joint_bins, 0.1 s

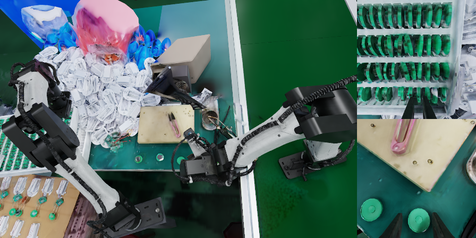R joints 83 105 55 -21 36 60, 140 37 18, 61 19 -77, 30 -95 0, 40. L joints 16 124 110 -69 -14 -61, 421 469 97, 5 27 -96, 98 -22 -1, 12. Camera -105 58 755, 48 1 -88, -27 -95 -15

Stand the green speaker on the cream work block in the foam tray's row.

128 128 129 126 128 128 89 128 126 129 127 128 128 58
